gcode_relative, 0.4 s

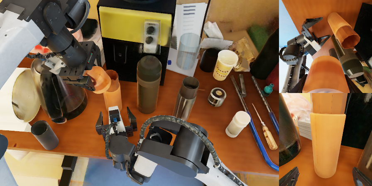R 326 72 55, 98 19 -2, 19 -98 3, 93. L 301 107 277, 9 -35 -93, 96 -22 17, 60. Camera -84 -3 735, 59 -2 -81, -1 -100 1

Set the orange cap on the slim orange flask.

T1 G91 G1 X0.1 Y0.3 Z-0.6 A-0.3 B0.1 C0.0 S93.2
T2 G91 G1 X0.0 Y0.0 Z0.0 A0.0 B0.0 C0.0 S19.6
